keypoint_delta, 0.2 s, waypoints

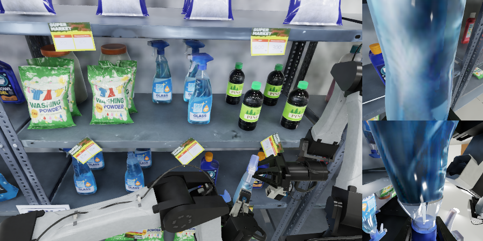R 241 487 473, -97 18 14, -15 -3 -99, 30. L 220 642 465, 37 21 91, 92 5 -38, 43. Camera 873, 2 55 84, 100 -3 0

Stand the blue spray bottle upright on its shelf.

R499501497496501472505503531 L511504497442494527515499491
